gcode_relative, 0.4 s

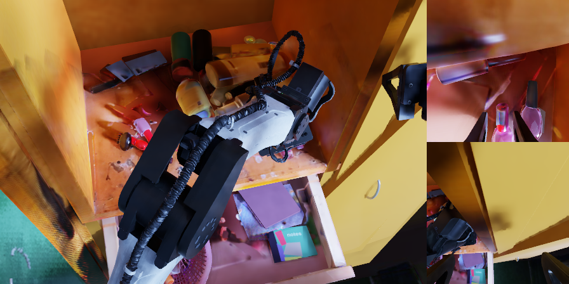R 273 -271 302, 83 2 -56, 1 -100 -3, 94. L 402 -146 18, 45 -19 -87, 6 -97 24, 29. Camera -59 75 705, 56 -10 -82, -18 -98 0

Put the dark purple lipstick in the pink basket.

T2 G91 G1 X-8.6 Y92.1 Z53.2 A8.6 B-1.9 C-8.7 S69.2
